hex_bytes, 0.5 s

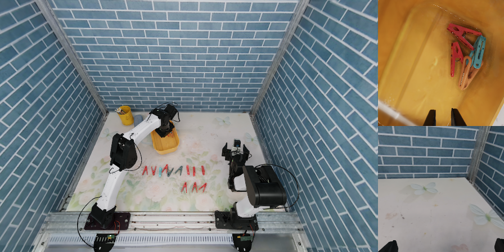R 275 751 485, 22 13 97, 97 -11 -20, 92. L -138 788 601, -6 95 32, 71 -18 68, 16. Camera 879, 1 77 64, 100 -1 0

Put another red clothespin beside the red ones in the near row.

8008008008008008000007F27F38348027FC7EDD00
